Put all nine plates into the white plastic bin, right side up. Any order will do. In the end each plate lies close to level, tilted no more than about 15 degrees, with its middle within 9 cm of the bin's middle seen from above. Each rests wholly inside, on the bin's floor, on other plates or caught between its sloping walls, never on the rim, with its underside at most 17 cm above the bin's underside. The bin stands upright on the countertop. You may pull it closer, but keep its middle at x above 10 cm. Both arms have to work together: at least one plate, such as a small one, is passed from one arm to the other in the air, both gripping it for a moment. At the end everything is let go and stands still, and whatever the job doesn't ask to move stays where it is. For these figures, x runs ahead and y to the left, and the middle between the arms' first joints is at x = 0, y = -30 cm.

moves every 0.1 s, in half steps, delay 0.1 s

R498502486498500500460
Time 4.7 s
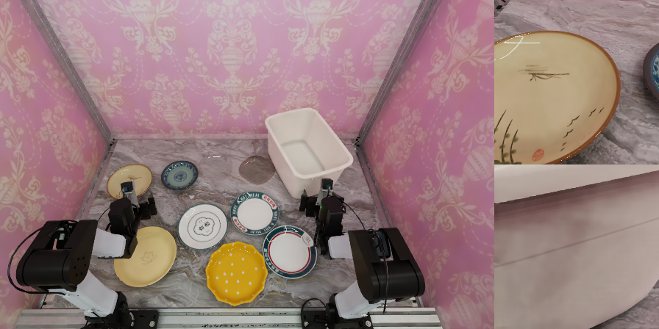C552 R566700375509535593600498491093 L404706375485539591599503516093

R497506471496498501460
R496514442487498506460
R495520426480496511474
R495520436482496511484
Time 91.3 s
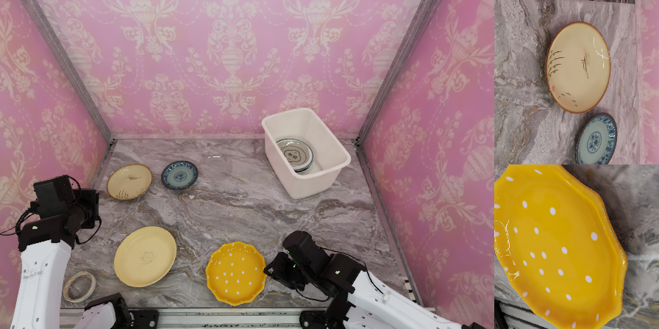C552 R517699304443580519576560476029 L391666347479567571509429570029

R495504493
R495504495
R495504493
R497504493
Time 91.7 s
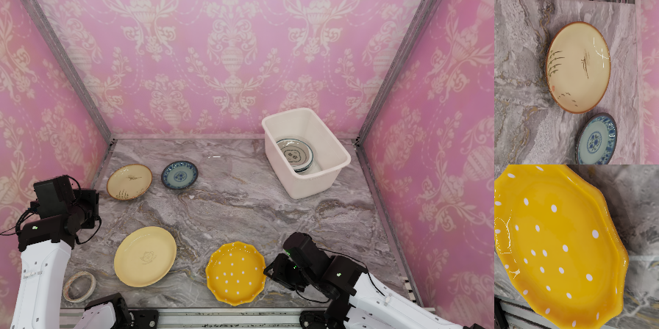C552 R517699303442579519575561477029 L391666347479567571509429570029

R497504493
hold
hold
hold
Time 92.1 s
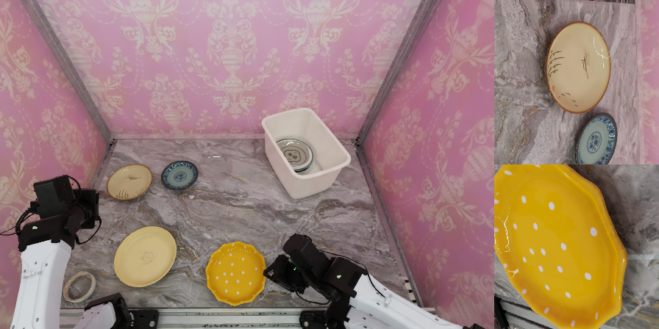C552 R517700303441578519575562476029 L391666347479567571509429570029

hold
hold
hold
R488518508502500502500
R476536518505500507500
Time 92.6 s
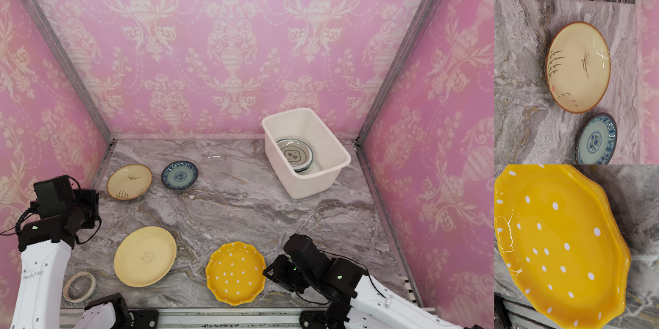C552 R516700303440577520574563477029 L391666347479567571509429570029

R477560514503500505500
R482568511
R484546509503500505500
R486528510505500505500
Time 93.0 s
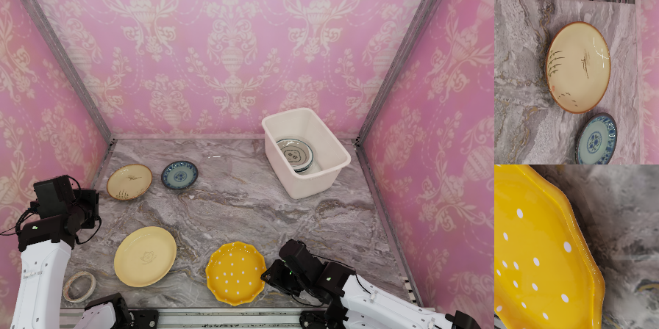C552 R515711303441579518575561476029 L391666347479567571509429570029

R484510511505500505500
R486510510505500505500
R490512508
R492514509
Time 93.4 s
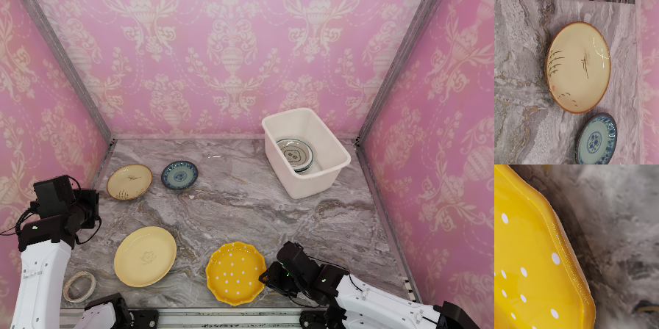C552 R514715303440578518574563477029 L391666347479567571509429570029

R492512509502502500495
R492510509502502500495
R490508508
R492508509
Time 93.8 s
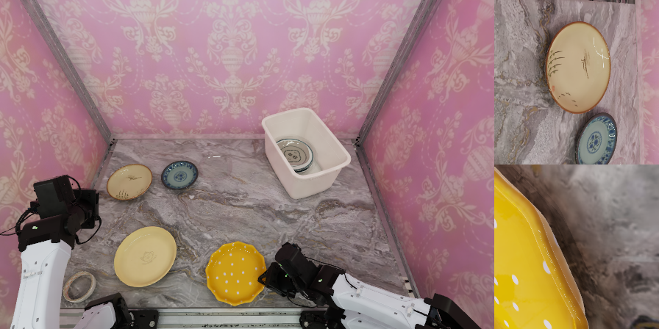C552 R513718303440578517575562476025 L391666347479567571509429570029

R492508509
R490506510
R490504508502502498495
R490504508502502498495
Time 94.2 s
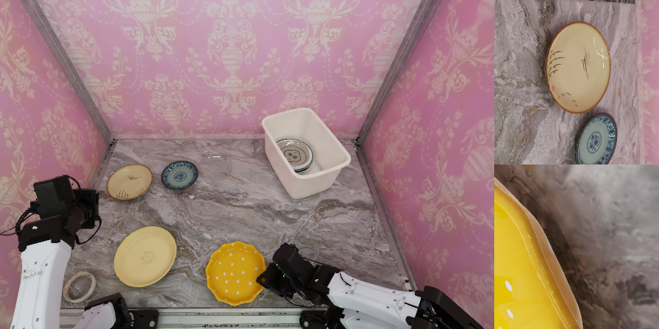C552 R512719303440578517575562476023 L391666347479567571509429570029

R495502507
R497502508
R501502506501504496480
R501502506501504496480
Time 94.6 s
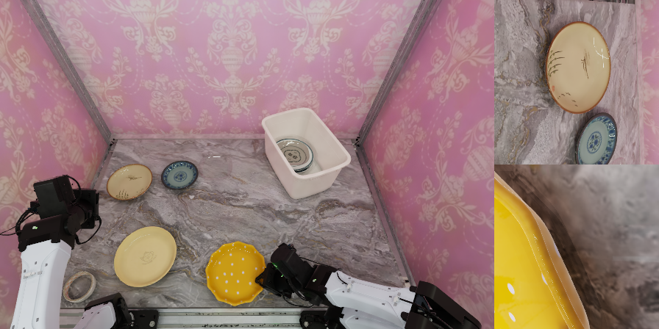C552 R510720304440578517574563477014 L391666347479567571509429570029

R503502507501504496492
R510508504497504493493
R510508504499502494493
R510506504499502494493
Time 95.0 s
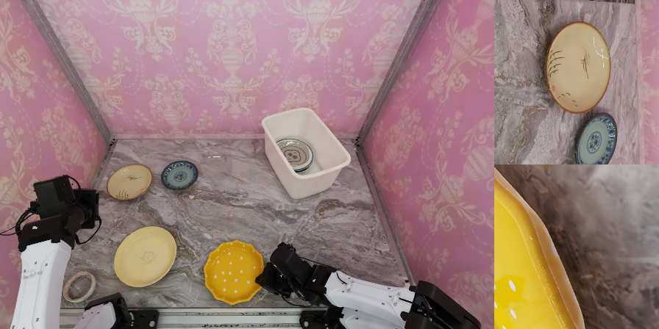C552 R510719304439577518573564477008 L391666347479567571509429570029

R510492500499502496493
R513478494498502500493
R518468491498500502493
R518460489499500504493
R518446499497502504494
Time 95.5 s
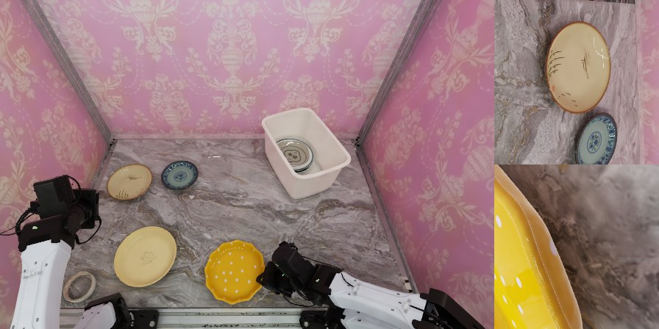C552 R511716304439577519573564476006 L391666347479567571509429570029

R508422510501502508494
R496398536508506514494
R480378557517508521494
R466390553520502526494
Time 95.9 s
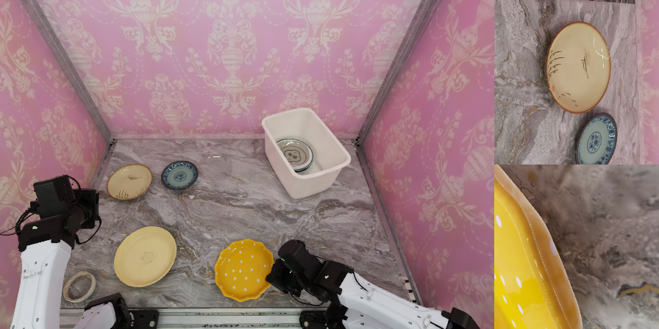C552 R517711304446582519575557468006 L391666347479567571509429570029

R462412540521496528494
R463438524518492525494
R465446516516490523494
R462444520518490525494
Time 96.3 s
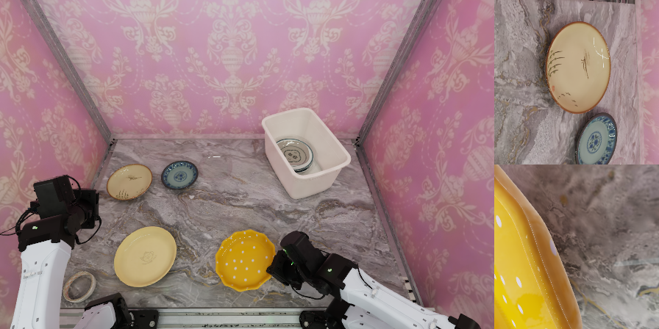C552 R518705307446581522574558466006 L391666347479567571509429570029

R460442521518490527494
R459442523518492527494
R461444524518494524494
R466454522517496521494
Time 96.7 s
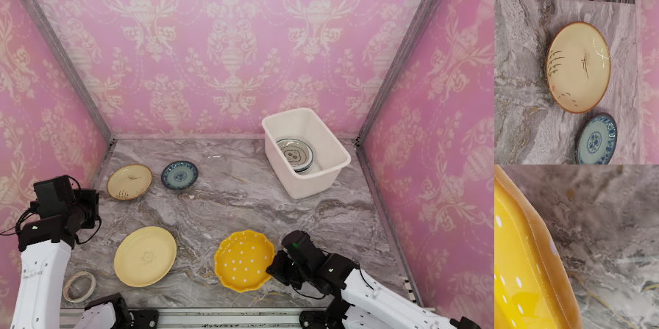C552 R517704307443579521573561468006 L391666347479567571509429570029

R474466520514498515494
R483480513508500510494
R490490508505500505494
R495496505
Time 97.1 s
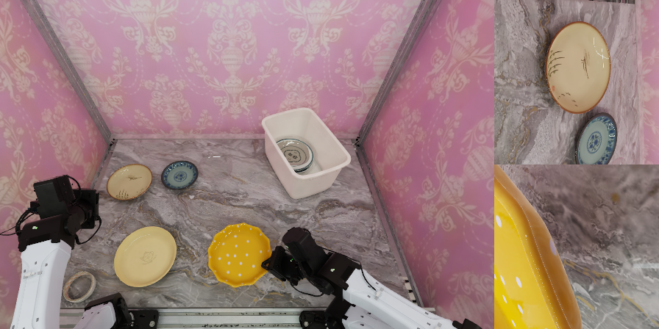C552 R513699310437574525568568473006 L391666347479567571509429570029

R497498504
hold
hold
R502504500
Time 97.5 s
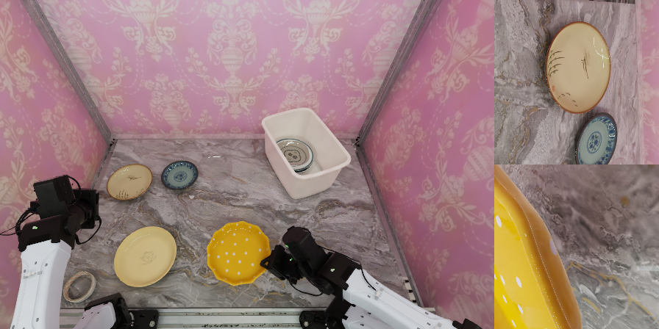C552 R513698310436573526568569474006 L391666347479567571509429570029

R502504500
R502504500
R502504500
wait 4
R509492518498508498494
R516482533497516495494
R526456561499528496494
R532436583501536496494
R538426598501544496494
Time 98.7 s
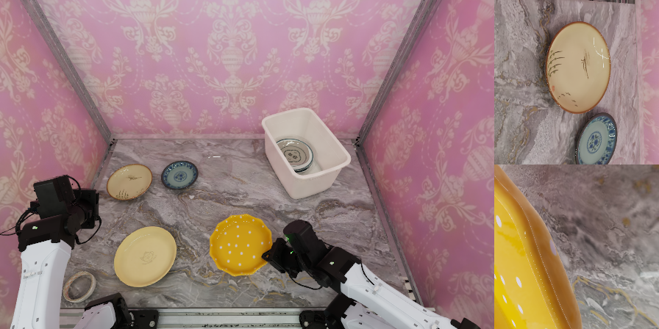C552 R514694317439573531566568468006 L391666347479567571509429570029

R541426601499546496494
R544432599497548495494
R547434600495550495494
R549438600493550495494
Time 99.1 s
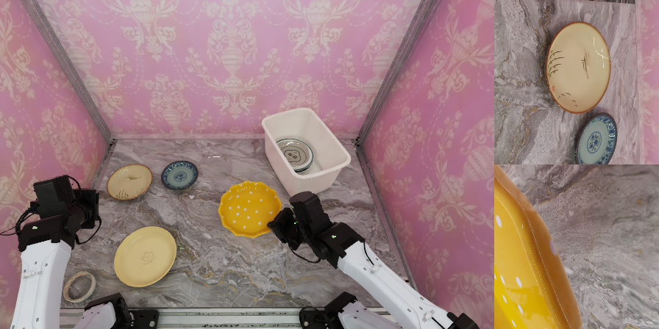C552 R519680336448571547556570455006 L391666347479567571509429570029

R553440603491552494494
R551452590491548494494
R549464578489544496494
R548476563489538496494
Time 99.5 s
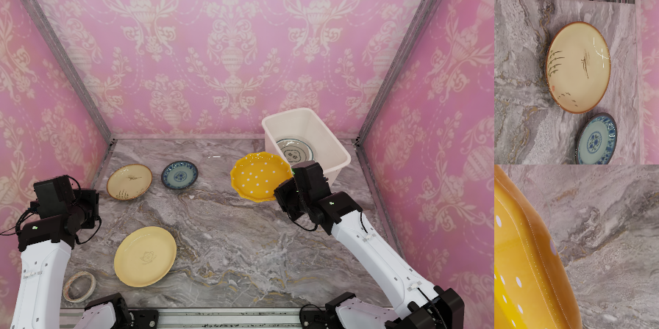C552 R524668356462572558542570442006 L391666347479567571509429570029

R548486563487538496494
R551488566485538495494
R548490559487534496494
R552492560487534494494
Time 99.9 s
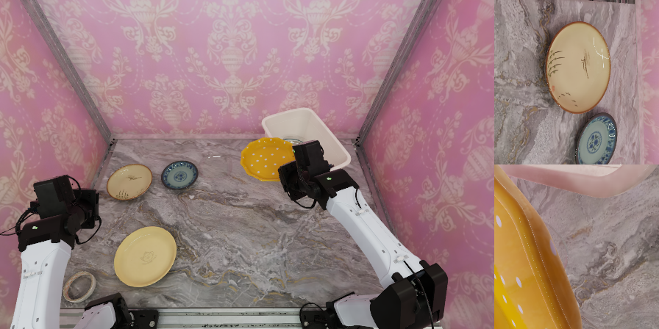C552 R529664367471574560532567433006 L391666347479567571509429570029

R554496560485534493494
R548500549485530493494
R552504552485530493494
R556506550483530491494
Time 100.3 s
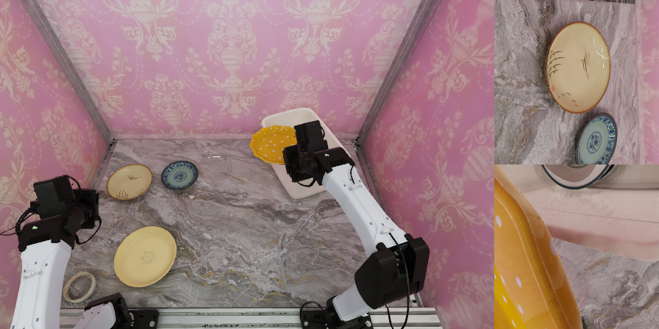C552 R534662380480577561522564426006 L391666347479567571509429570029

R548506537485526491494
R548510539485524491494
R549512535483522491494
R552514550483518491494
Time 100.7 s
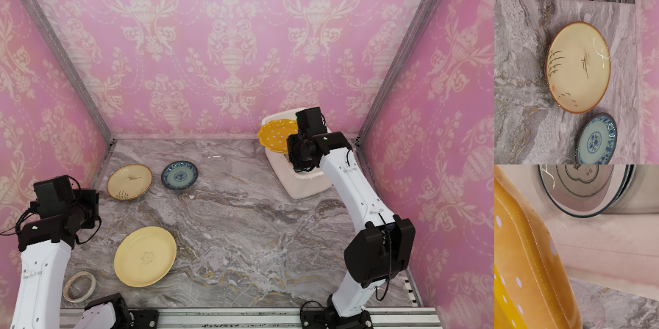C552 R538661388486579560515561423006 L391666347479567571509429570029

R555516556485516491494
R557522557487512492494
R555526556489506494494
R548522551493502495494
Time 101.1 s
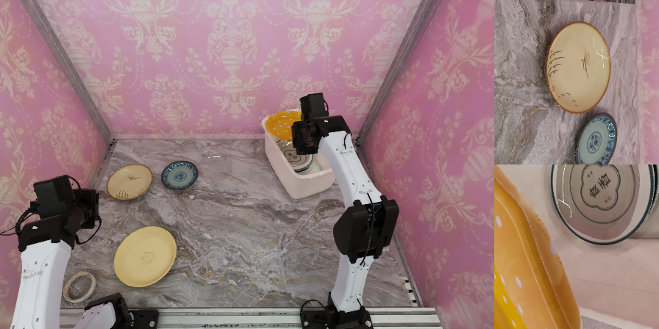C552 R544662401491580559509560420006 L391666347479567571509429570029

R543516546495500495494
R529520530497498495494
R520524516497498495494
R512536502
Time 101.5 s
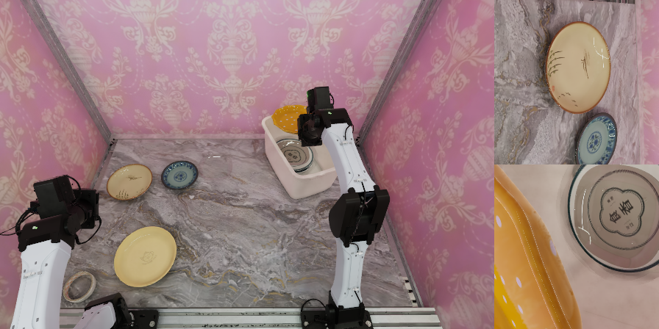C552 R550664411492579560508561421006 L391666347479567571509429570029

R508546503499498496494
R508570503
R510576502
R508568501
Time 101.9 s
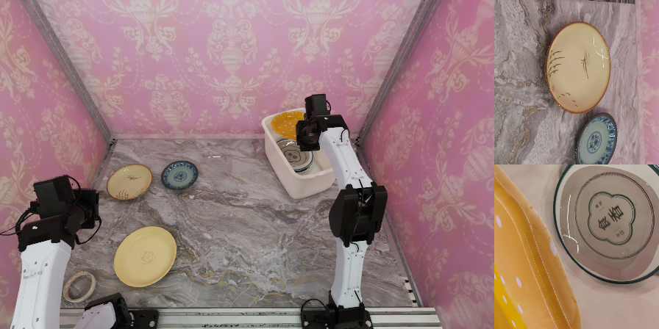C552 R550674412492582557508558419006 L391666347479567571509429570029

R507554505507498497494
R507532505509498497494
R506520503509498497494
R504518501507498497494
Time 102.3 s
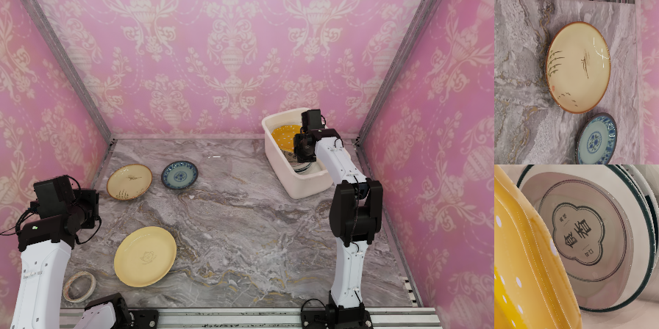C552 R550688412492583555508555417006 L391666347479567571509429570029

R504522499505498497494
R503518496
R503516496
R503514494500496498494
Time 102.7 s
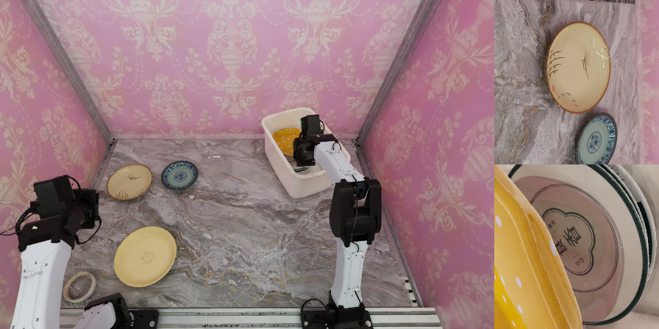C552 R550693412492583555508556417006 L391666347479567571509429570029

R505512493
R504512490498496498494
R504518489
R504520487495498495494
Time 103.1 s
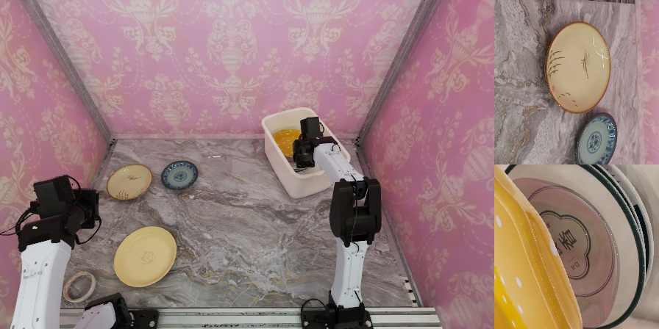C552 R551695412492583555508556418006 L391666347479567571509429570029

R505520485494498497494
R503516484494496497524
R503516484494496497524
R503516482492496497518
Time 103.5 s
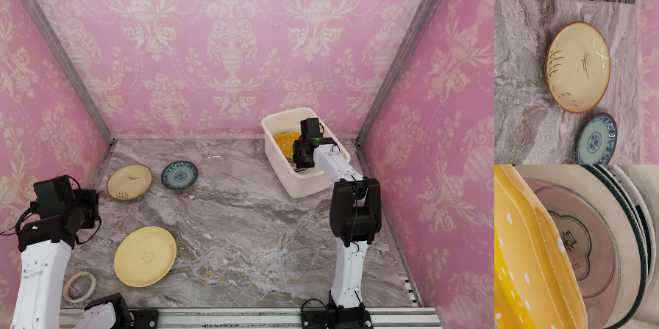C552 R550694413491581558508559419029 L391666347479567571509429570029

R507524473487498494500
R507524473487498496500
R507524473487498496500
R507524473489498496500
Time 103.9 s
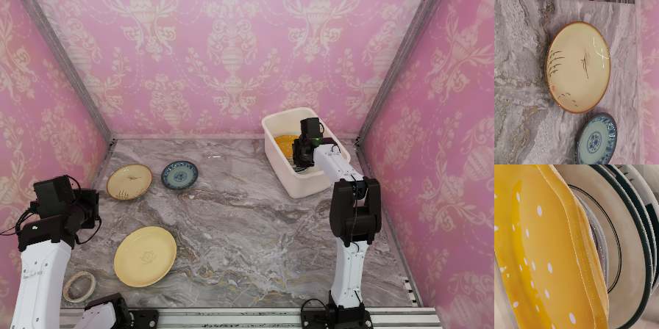C552 R550694413491581558509559420029 L391666347479567571509429570029

R507524473489500496500
R506518477489500496500
R504502487494502497500
R503496492
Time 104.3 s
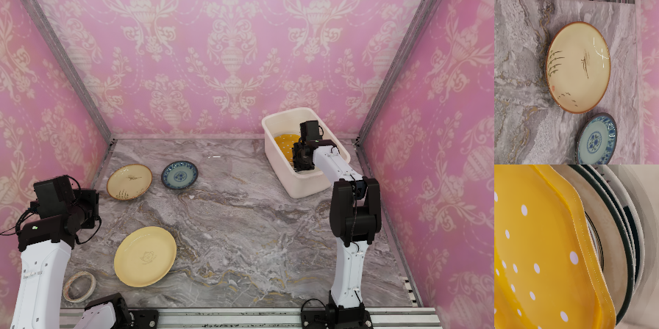C552 R550698411492583555510555417029 L391666347479567571509429570029

R505498493
R503498492
R503502494
R503504496
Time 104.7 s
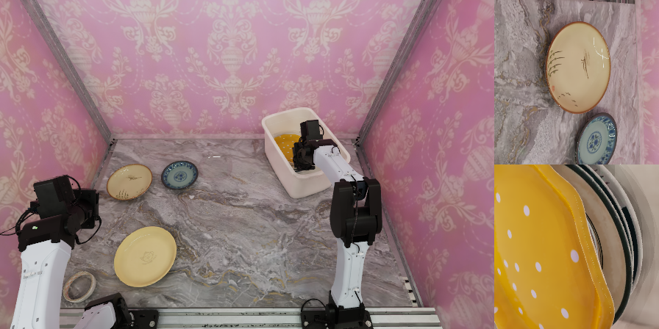C552 R551697410492583555510555417029 L391666347479567571509429570029

R500506498
R500506498
R498504498
R500504498
R500504500
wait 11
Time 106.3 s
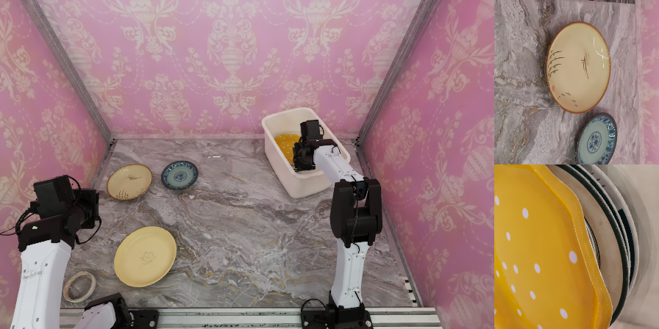C552 R551697410493584554510555417029 L391666347479567571509429570029

R500498490
R501492480
R503490470498498502500
R505484462498498502500
R501470472
R501462480498498502500
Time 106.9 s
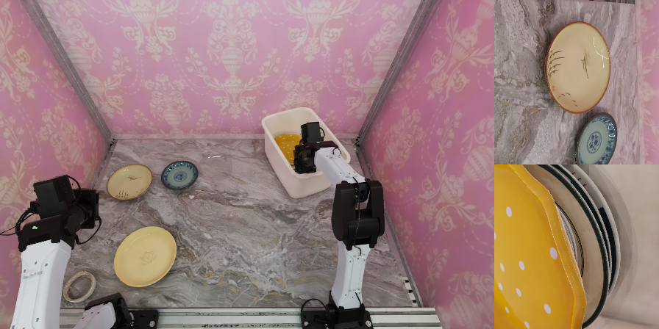C552 R551696406493585552510553416029 L391666347479567571509429570029

R498456486
R496450487496496501500
R486426489496490501500
R476408488496486501500
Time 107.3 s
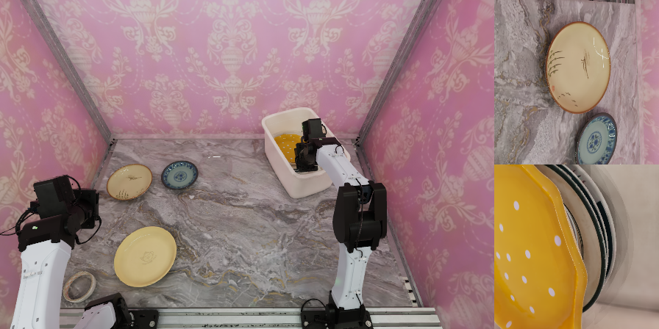C552 R551692405493586551510551415029 L391666347479567571509429570029

R451390489502478500500
R433394488502474498500
R399416488507470497500
R377436493509470497500
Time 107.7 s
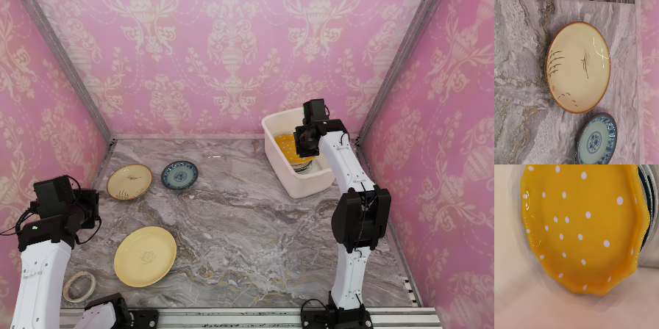C552 R543667407488581558516559421029 L391666347479567571509429570029

R381484493507474497500
R397512498505478497500
R412522503507482495500
R439522512509490497500
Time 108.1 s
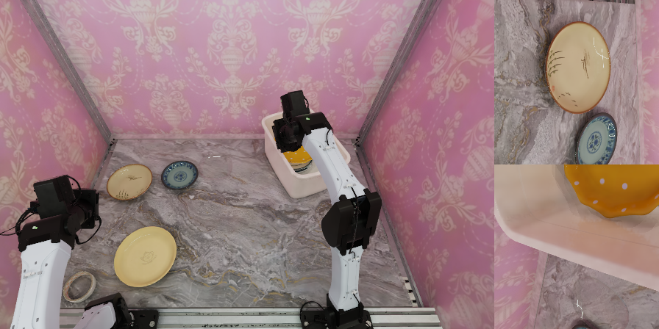C552 R525661404479578560527563427029 L391666347479567571509429570029

R435532513509490497500
R429536512511488498500
R415536511512486500500
R429530512512488500500
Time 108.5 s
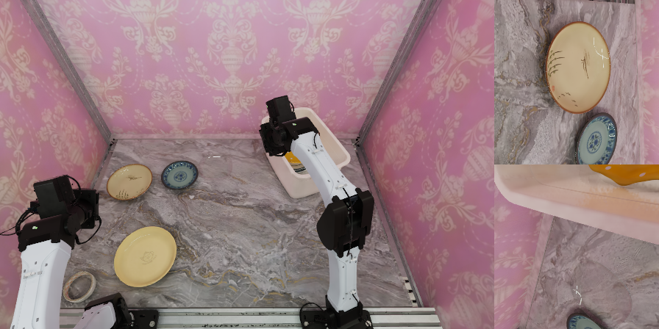C552 R514665403476576560532565431029 L391666347479567571509429570029

R429530514514488502500
R430540514513490504500
R421548512513488504500
R429538510511488504500
